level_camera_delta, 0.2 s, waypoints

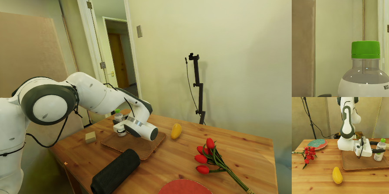R -236 377 835, -69 0 73, 73 0 69, 78. Camera 502, -4 28 96, 99 13 0

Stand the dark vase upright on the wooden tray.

R516489482500500500502
